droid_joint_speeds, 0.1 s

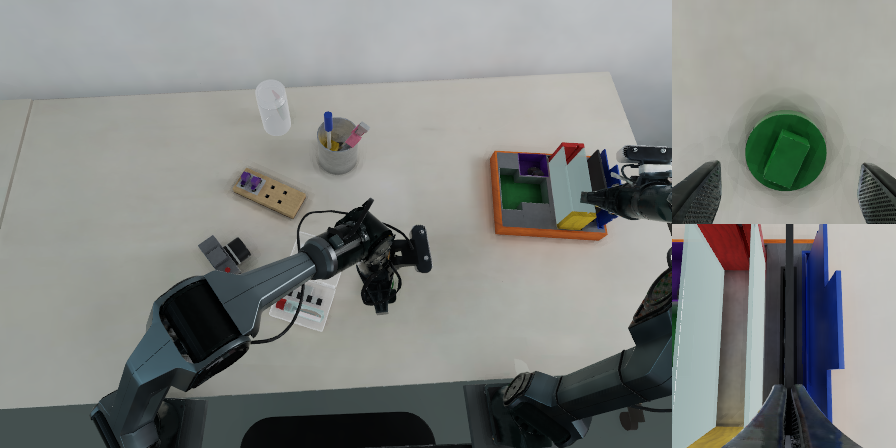R joints -41 105 -66 28 35 -54, 355 -530 105, 49 -5 -87, -12 -99 -1, 4. L joints -50 126 -93 -9 55 37, 237 -93 58, 0 -17 -98, -100 0 0, 76. Camera 10 -5 860, 39 -1 -92, -5 -100 -1

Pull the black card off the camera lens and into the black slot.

[0.00, 0.00, 0.00, 0.00, 0.00, 0.00, 1.00, -0.01, 0.13, 0.03, -0.02, -0.16, 0.02, 0.24]
